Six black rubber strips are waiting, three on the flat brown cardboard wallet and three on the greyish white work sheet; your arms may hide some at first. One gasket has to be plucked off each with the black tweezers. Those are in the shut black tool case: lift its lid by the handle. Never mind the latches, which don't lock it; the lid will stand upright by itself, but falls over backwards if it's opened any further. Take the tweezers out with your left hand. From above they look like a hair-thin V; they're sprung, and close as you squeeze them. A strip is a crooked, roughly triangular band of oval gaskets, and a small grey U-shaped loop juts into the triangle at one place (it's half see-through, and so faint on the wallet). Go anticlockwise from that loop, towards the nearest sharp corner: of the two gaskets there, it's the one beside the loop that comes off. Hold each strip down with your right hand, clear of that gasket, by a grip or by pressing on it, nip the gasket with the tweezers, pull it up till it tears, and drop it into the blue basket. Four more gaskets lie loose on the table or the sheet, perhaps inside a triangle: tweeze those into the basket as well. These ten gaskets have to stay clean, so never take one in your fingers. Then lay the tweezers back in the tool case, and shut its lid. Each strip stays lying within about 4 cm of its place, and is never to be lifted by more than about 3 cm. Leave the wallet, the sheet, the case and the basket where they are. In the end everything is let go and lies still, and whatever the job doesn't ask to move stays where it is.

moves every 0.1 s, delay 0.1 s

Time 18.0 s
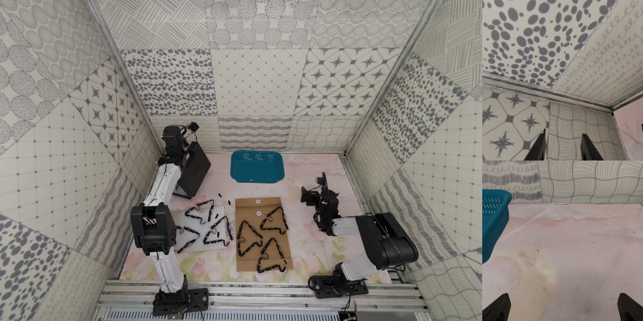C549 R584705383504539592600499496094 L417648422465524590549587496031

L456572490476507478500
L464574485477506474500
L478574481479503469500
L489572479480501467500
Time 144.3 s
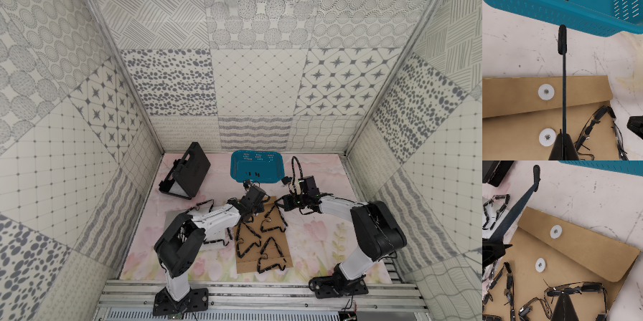C549 R536711365428565526567554551000 L514704365533575557591458502002

R494481497501497505500 L530475526506511457500
R495482496501497504500 L525473524506512457500
R496483495501497504500 L520473522506513458500
R498485493500497503500 L512473520506514458500
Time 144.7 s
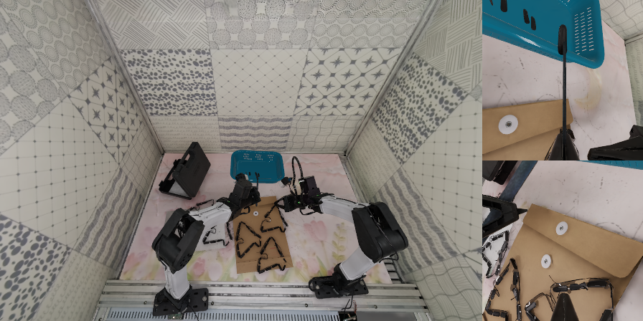C549 R535709364427564524565556551000 L516700375560555558568427498002

R500487492500498502500 L506470520506514457500
R505490493500499500500 L496475523504512457500
R509492494501500499500 L489479525502510458500
R514494498502502498500 L487488523499507463500
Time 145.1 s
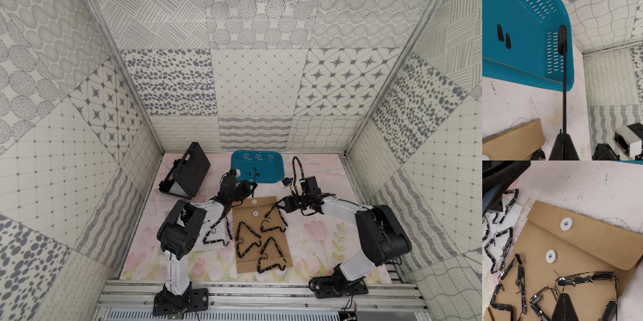C549 R536708361427565522565556551000 L511699386577529556536407499002

R516495502502503497500 L487492520498505468500
R514501504501502496500 L495490513500505475500
R511506504499502496500 L500488509502504481500
R507505503 L504486502504505488500
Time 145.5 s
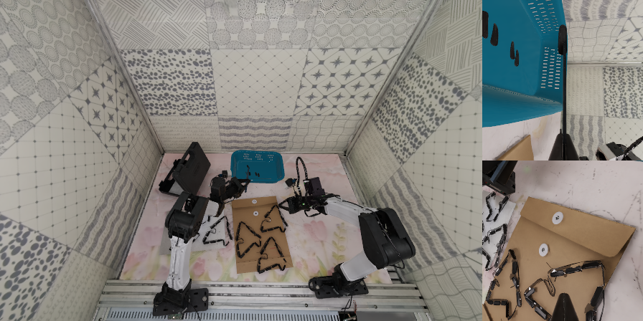C549 R541709361430567524568554549000 L505703394581515557512401508002

R504503503 L506487498505505492500
R502501503 L506488496506505495500
R502500503 L506492496506505497500
R502500503 L505494496506504498500
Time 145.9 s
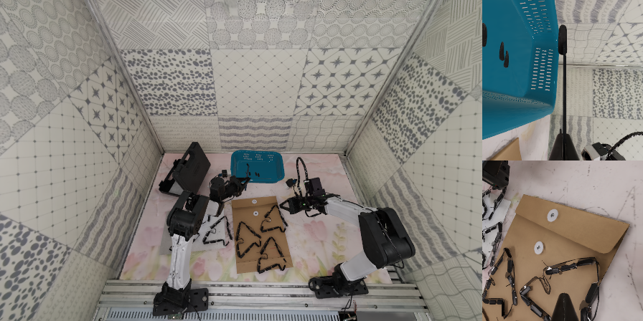C549 R541710361431568524569553549000 L505701394582510557507401508002

R501499503 L505495497505504498500
R500498503 L505496497505504499500
R499497503 L503497498503503499500
R499497503 L502497498
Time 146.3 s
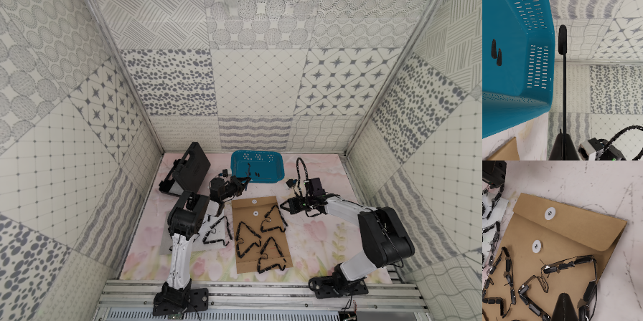C549 R542711361431569523570553548000 L506701394584507554505400505002

R499496503 L501498499
R499497503
R500498502
hold
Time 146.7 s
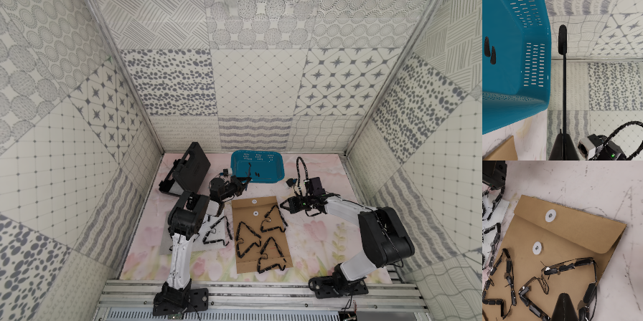C549 R542710362431568524570553548000 L506700393584506553505400504002

hold
hold
L500501500500499500514
L500501500500499500506
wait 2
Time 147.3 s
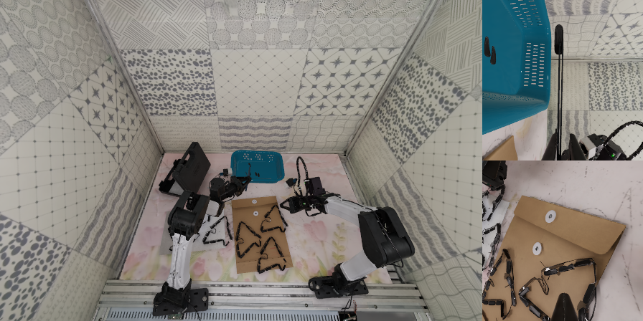C549 R542710362431568524570553548000 L506700393584506553505400504006

hold
hold
hold
hold
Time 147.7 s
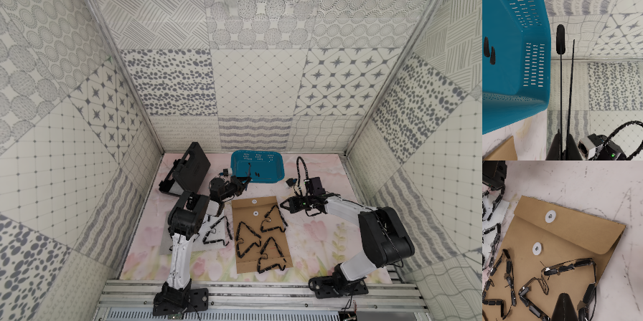C549 R542710362431568524570553548000 L506700393584506554505400503006

L499502500
hold
L500502500
L500502499
L500502499
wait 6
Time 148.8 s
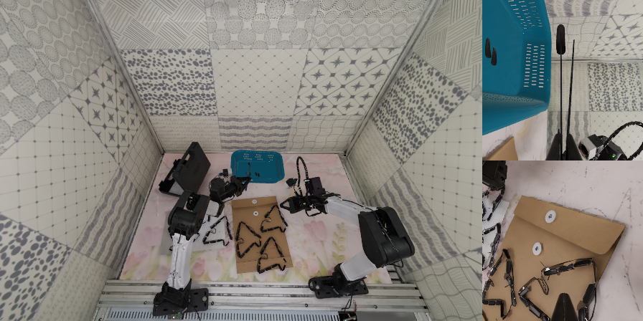C549 R542710362431568524570553548000 L506700393584506554505400503006

L500500500500500500495
L500500500500500500495
hold
hold
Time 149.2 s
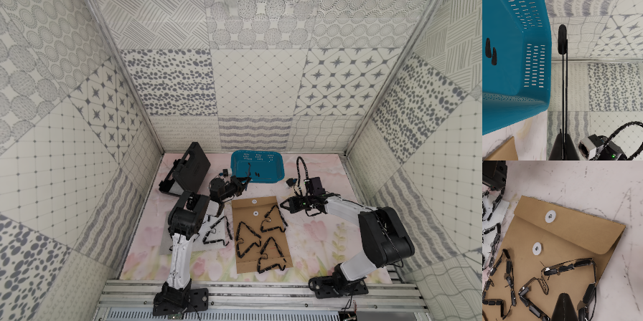C549 R542710362431568524570553548000 L506700393584506554505400503002

hold
L500500500500500500505
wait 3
L500500500500500500514
L500500500500500500507
hold
hold
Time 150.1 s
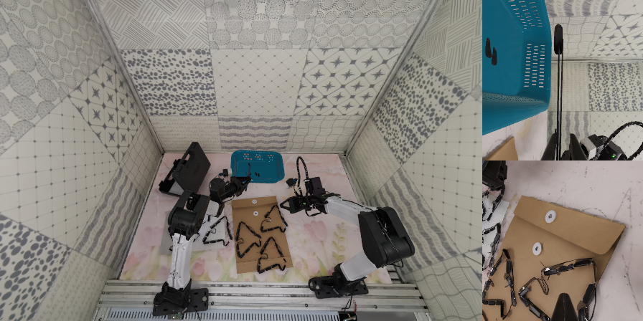C549 R542710362431568524570553548000 L506700393584506554505400503007

hold
hold
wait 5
L499495501501501505500
L498490501503502509500
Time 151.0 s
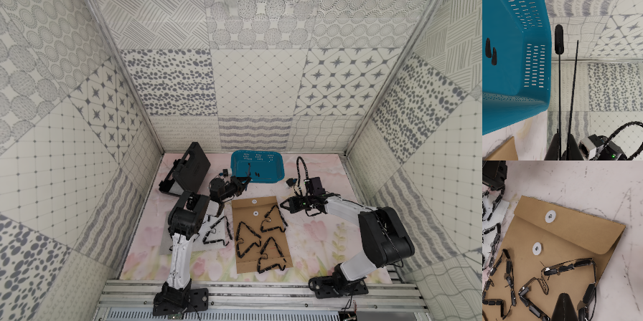C549 R542710362431568524570553548000 L506700393584506554505400503007

L497490501503504517500
L496483501505506523500
L495476503507508528500
L494477502508509532500
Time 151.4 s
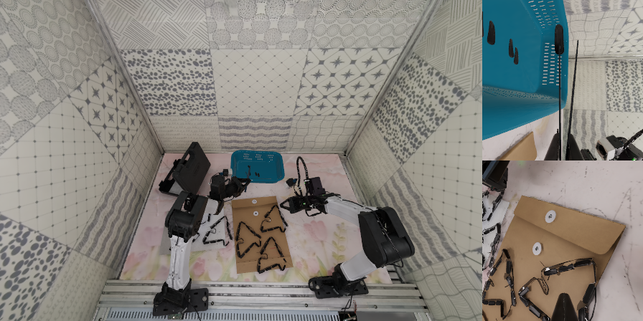C549 R542710362431568524570553548000 L505701394583523552525403503007

L494485498505510535500
L492495495502510537500
L491501493500509538500
L490504491500509538500
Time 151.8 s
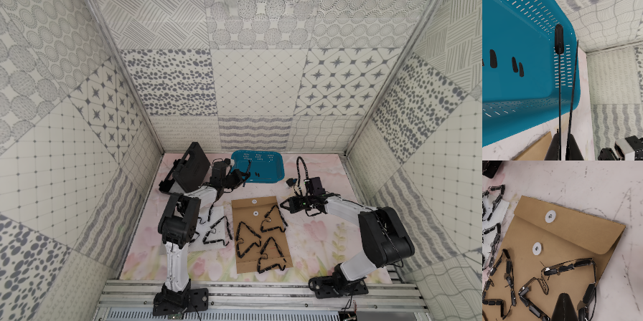C549 R542710362431568524570553548000 L504698397575546547554416495007

L491503489500509539500
L493502488499510539500
L493501489499510539500
L491505490498509539500
